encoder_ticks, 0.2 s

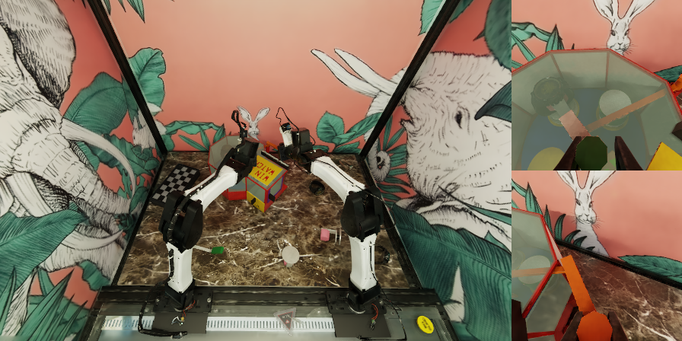R joints 23 122 110 -19 -1 0, 571 -61 221, 79 34 -51, 39 -92 0, 21. L joints -28 112 96 -18 -28 -17, 525 107 222, 86 6 -51, 6 -100 -2, 28. Camera -122 58 874, 65 0 -76, 1 -100 1
2304,3439,3295,1837,2038,2043,21,1724,3325,3136,1842,1725,1857,28

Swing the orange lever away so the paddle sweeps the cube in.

2304,3439,3295,1837,2038,2043,10,1718,3325,3139,1842,1725,1847,28
